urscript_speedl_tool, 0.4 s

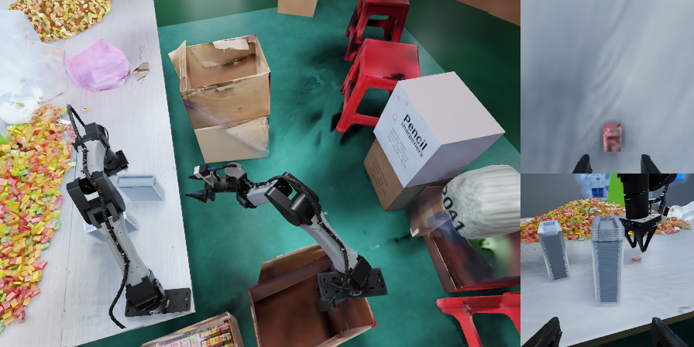R -271 892 492, -100 3 0, 0 2 100, 70. L -570 943 587, -10 98 16, 84 0 54, 37. Camera 990, -2 86 52, 100 2 0

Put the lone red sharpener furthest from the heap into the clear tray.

speedl(in_tool([0.000, 0.000, 0.000, 0.00, 0.00, 0.00]), a=5) # right
rq_move(62) # right
speedl(in_tool([-0.001, 0.000, 0.021, -0.01, -0.02, 0.00]), a=5) # left
rq_move(153) # left
